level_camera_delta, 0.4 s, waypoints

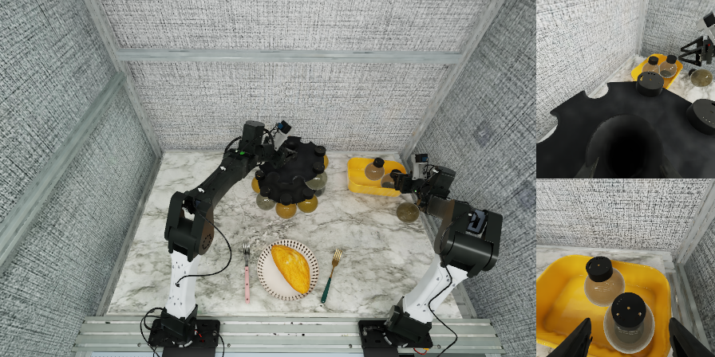R 522 754 637, -7 41 91, 100 0 8, 68. L 81 637 645, 80 38 47, 52 -2 -86, 38. Camera 888, 0 77 63, 100 0 0

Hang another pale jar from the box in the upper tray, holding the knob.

R498508509500500500500 L500504500498500501494
